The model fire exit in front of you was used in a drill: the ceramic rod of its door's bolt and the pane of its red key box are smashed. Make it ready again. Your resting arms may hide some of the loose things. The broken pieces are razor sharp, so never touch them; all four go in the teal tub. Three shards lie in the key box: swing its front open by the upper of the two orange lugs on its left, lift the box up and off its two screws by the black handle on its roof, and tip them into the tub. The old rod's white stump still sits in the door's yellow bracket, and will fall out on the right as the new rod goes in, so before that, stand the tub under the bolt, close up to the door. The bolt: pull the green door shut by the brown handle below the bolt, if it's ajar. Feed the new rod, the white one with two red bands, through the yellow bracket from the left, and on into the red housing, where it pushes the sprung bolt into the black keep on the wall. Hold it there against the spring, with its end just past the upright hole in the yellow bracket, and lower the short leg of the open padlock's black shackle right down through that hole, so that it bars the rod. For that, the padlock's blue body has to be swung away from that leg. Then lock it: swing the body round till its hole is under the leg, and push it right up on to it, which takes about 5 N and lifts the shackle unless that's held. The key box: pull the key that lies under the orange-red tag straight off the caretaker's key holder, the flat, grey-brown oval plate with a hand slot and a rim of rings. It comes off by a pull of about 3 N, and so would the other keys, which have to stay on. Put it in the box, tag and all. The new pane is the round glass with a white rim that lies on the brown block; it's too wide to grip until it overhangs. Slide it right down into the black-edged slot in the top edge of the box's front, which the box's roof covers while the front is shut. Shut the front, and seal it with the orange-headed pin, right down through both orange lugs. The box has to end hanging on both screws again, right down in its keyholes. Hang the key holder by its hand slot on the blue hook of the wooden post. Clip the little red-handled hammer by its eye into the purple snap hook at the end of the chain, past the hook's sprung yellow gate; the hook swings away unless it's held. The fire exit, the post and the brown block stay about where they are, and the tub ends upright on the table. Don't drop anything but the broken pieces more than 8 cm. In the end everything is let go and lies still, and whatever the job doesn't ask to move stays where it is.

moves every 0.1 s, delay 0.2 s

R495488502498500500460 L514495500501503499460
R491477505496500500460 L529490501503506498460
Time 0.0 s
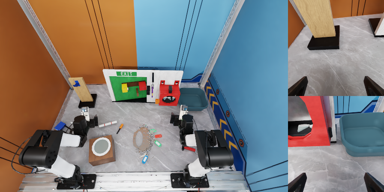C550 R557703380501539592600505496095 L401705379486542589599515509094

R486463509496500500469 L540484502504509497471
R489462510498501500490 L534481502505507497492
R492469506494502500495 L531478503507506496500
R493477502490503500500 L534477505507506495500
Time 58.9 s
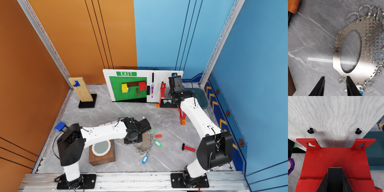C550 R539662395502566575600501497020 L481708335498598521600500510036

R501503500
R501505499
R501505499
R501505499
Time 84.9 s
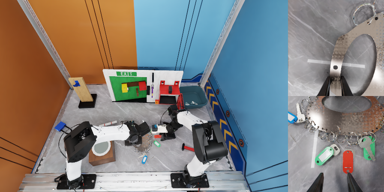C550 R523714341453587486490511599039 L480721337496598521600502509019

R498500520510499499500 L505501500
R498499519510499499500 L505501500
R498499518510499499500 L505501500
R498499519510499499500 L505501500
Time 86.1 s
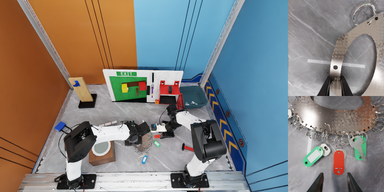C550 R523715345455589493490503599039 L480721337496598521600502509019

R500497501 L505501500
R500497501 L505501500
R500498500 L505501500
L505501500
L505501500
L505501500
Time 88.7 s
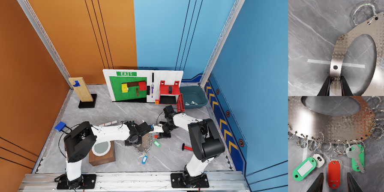C550 R518718347453588497491498600039 L480721337496598521600502509019

R501511496 L505501500
R501506498 L505501500
R500502500 L505501500
L505501500
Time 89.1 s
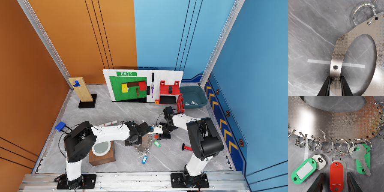C550 R519721346454589495491501600039 L480721337496598521600502509019

R501502499 L505501500
R501502499 L505501500
R501502499 L505501500
R501502499 L505501500
R501502499 L505501500
R501502499 L505501500
R501502499 L505501500
R501502499 L505501500
R501502499500500500461 L505501500
R501502499500500500461 L505501500
R501502499500500500480 L505501500
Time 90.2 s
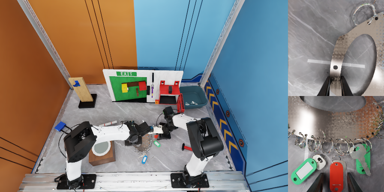C550 R518721346453588496492501600021 L480721337496598521600502509019

R501502498499500499480 L505501500
R501502498499500499480 L505501500
R502502499 L505501500
R503502500 L505501500
R503502500 L505501500
R502501500 L505501500
R502501501 L505501500
R502501501 L505501500
R504501502 L503501500
R507500502 L500500500
R509500502 L497500500
R511500501 L494499499
R513499502 L491499499
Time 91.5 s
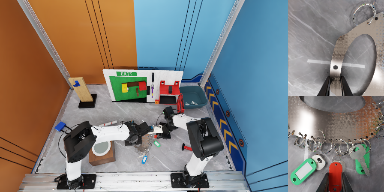C550 R518721346453588495491501600021 L480721337497598522600501509019

R514499501 L488499499
R514499501 L488499499
R516499501500501496490 L485499498
R518499501500501496490 L483499499500498503490
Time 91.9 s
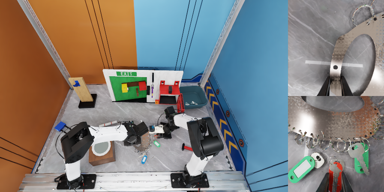C550 R519720346450587495490500600021 L479721337502597522600497508019

R517499501500502496490 L482499498500498503490
R513498499499501496490 L484498499499498503490
R510498498499500496490 L486498498499498504490
R509498498499500496490 L488498497499499504490
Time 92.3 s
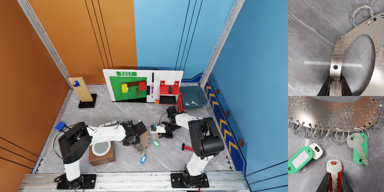C550 R522721347451587496492500600021 L478721338503597523600495508019

R509498498499500496490 L489499497499499504490
R509498498499500496490 L489498497499499504490
R508498498499500497490 L489498497499499504490
R507498498 L489499497499499504490
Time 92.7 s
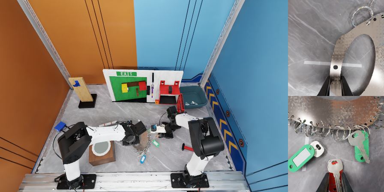C550 R522721347451587496492500600021 L478721338503597522600495508019

R504498499 L490499497500499503490
R502498500 L494498496
R501498502 L496498497
R499498503 L499498498
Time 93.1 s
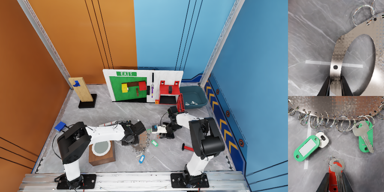C550 R524721346453588494491502600021 L475721337500598522600498509019

R499498503 L500499498
R498498503
R498498502
R498498502
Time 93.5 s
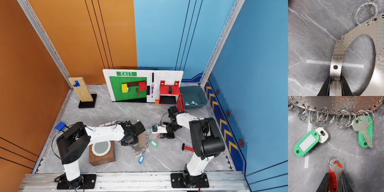C550 R524721346454589494492502600021 L475721337500598522600498510019

R498499502
R498499502
R498499502
R498499502
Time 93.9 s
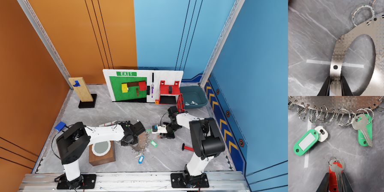C550 R525721346455589495492502600021 L474721337499598522600499510019

R498499502
R498499502 L491488501
R498499502 L481477501
R498499502 L483477501
R498499502 L485470507501501497490
R498499502 L488465512502501494490
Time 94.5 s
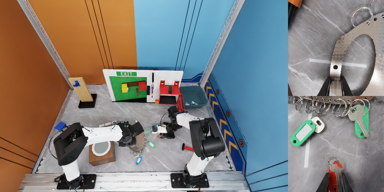C550 R525721346455589495492502600021 L467718334493598519599505510019

R499499501 L487462513503501493490
L486458515504502493490
L487457516504503494490
R498499500 L487457517504504495490
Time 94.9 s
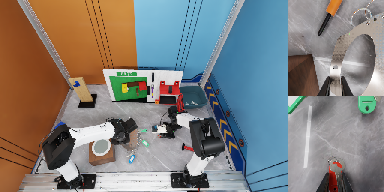C550 R525721347455589496492501600021 L459710336492598519599506511019

L494453523506505496490
L501448529509507496490
L505445533511508497490
L507456527509506496490
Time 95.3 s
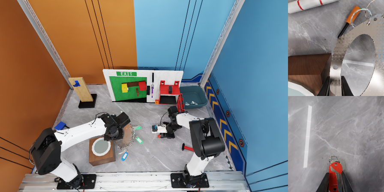C550 R525721347455589496492501600021 L452700338489597520599509508019

R496484499501501502490 L505449533511508499490
R493470498501502502490 L504440539513509501490
R486468504503506504490 L504435544515510502490
R480472511505509506490 L503441543514510503490
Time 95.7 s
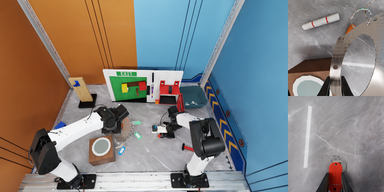C550 R525719347454589497493500600021 L450687345487596526599513502019

R476483513504512508490 L500452537511509504490
R481490512503510507490 L502466529508507503490
R480491515504511508490 L501464530510508502490
R479491516505512509490 L500460533512509503490
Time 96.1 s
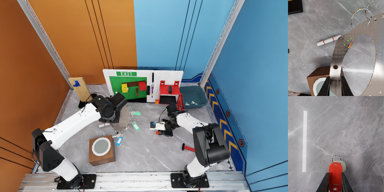C550 R520712350451587505502495600021 L449672354483592536598520495019

R475490518506513510490 L500453538514509503490
R479490516506511508490 L502460535513507501490
R481488518507511509490 L500461534514508502490
R483487520508513509490 L497460535514509503490
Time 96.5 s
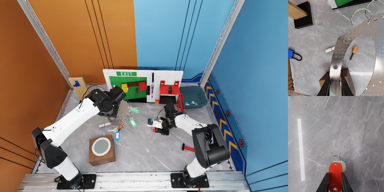C550 R514711354448584513514493599021 L446663360479588543595528489019

R484487521509514509490 L496455539516510504490
R485486523511516509490 L493450543519511505490
R487484527512518510490 L491450543520513506490
R490484526512517509490 L493455540519512505490
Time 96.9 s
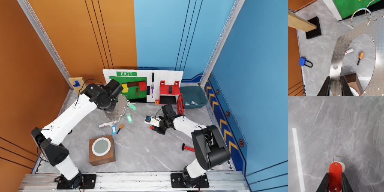C550 R510709357444580523526491596021 L442655366476583550591537482019

R491482529513518510490 L492452542522513505490
R492479530514520511490 L490446544525514505490
R493481526513516509490 L494449538524512501490
R495478527514518510490 L489446537526513502490
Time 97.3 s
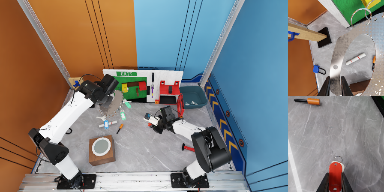C550 R508708362444573538544487589021 L436649375472576559581552472019

R497475530516520511490 L486445538527514504490
R500473530517523512490 L481445541529516506490
R502470531518524513490 L479442542532517506490
R506467532520525514490 L480442542534519507490
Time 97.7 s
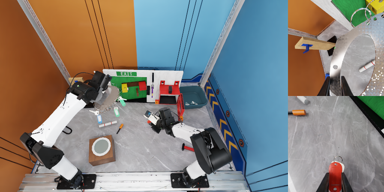C550 R507707365447568550557485581021 L429645379472568568572561468019

R509465532521526515490 L482439541535522507490
R513464530521526515490 L483439540536523507490
R515462529521526515490 L483437539538524507490
R519461527521526515490 L482440535539525508490
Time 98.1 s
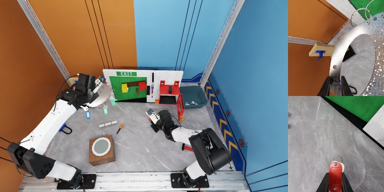C550 R510704371455556569577484562021 L415646386476556579557574465019

R522462525521527515490 L481440532540525510490
R529464522521527515490 L480441527541526511490
R533465520520527515490 L480440524543527512490
R527470516517521512490 L493433520540523509490
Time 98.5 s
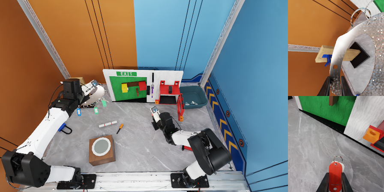C550 R516700375468543584590486541021 L402652391484546587544582464019

R517474513514514509490 L507425517537519506490
R511477511512509507490 L517418514534515504490
R507481509510506505490 L517422511531512502490
R518482508511510506490 L501438507530513505490
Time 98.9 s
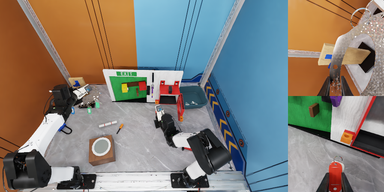C550 R520696377475536590595489530021 L398652394492536593536588469019

R529480507512515508490 L488451506532515508490
R532480506512516508490 L481459504532515509490
R531477509514516509490 L479468503531515511490
R529475511515515509490 L484468503532518513490
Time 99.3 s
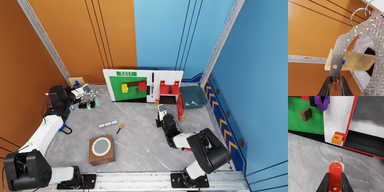C550 R527696378484531594598492519021 L392654393498528596532591474019

R530475512516515509490 L484473503532519514490
R523478509514511508490 L490469503529516513490
R516478518517508506490 L491469504529516514490
R511479526519505505490 L492466504530516515490
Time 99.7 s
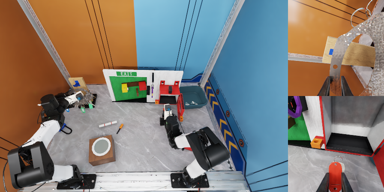C550 R534694380494525597600496507021 L383661393505520598527594480019

R508479530520504504490 L489470504529515515490
R505470531522503504490 L489474502526513514490
R500461523522501504490 L499467506523512513490
R498462514519500503490 L506460509522510512490
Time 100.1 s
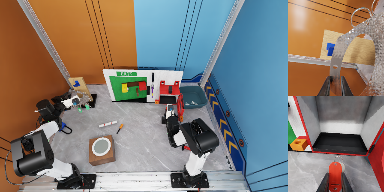C550 R538698387499519598600498502021 L377665395513510599521597488019

R498468507514499501490 L508458511520508511490
R498473505511499501490 L506456513519507510490
R499478505509500500490 L505455513518505509490
R499479505509500500490 L506457513517505509490
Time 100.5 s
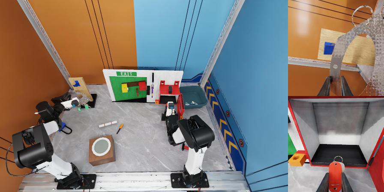C550 R538694389499511599600500501021 L376666397517506598518598491019

R499480504508500500490 L506460512517505508490
R499485503506500500490 L504462513516504508490
R500492501504500500490 L503463510516504508490
R500496501 L503461507516504508490
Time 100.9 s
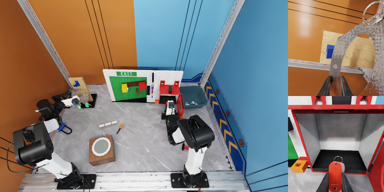C550 R537690390499504600600500501021 L377665400518505598517598492019

L503460505516503508490
R500502500 L503461504516503507490
R501504500 L503461504516503507490
R500504500 L503461504516503507490
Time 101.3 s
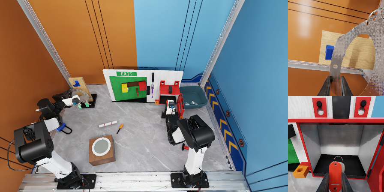C550 R537688390499502600600500501021 L377665401519505598516598492019

R500504500 L503463503515503507490
R500503500 L504471501512503506490
R500502500 L503479499509502504490
L502486499507501503490
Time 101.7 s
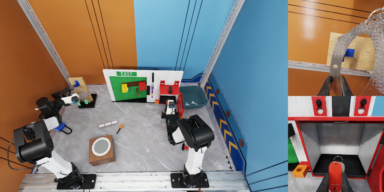C550 R537689390499502600600500501021 L377659402520498598513599499019

L501490499505500502490
L500494499503500501490
L499497500
hold
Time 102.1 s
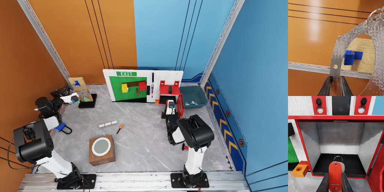C550 R537689390499503600600500501021 L378656402522493597510599505019

hold
L498501500
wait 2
R500500509502500500490 L498501507498499498490
R501499519504499500490 L497501513496498498490
R501499528507499500490 L496502518496498498490
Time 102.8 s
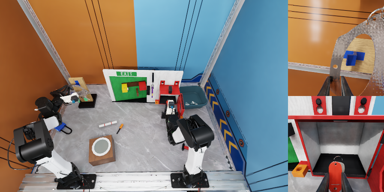C550 R537689391499502600600500501021 L378655402522492597509599506019

R500495530509498500490 L497505519495498498490
R498493526509498500490 L497509520496498498490
R497490523508498501490 L497510520496498498490
R498494523506499500490 L497513516496498498490
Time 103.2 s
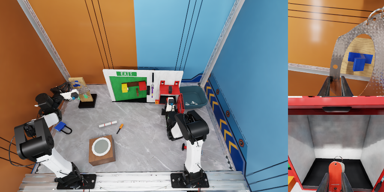C550 R538691399499498600600500501020 L378653408522493597510599505019

R500499523503499500490 L498514513497498499490
R501507511 L498516507497498499490
R498509502 L498516505
R497506500 L499512502
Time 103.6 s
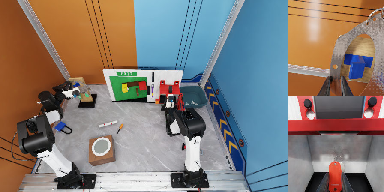C550 R539689406499492600600501501021 L377658413522495598512599502019

R497505500 L499507501
R497505500 L500507500
R498505500 L500508500
R498505500 L501511500
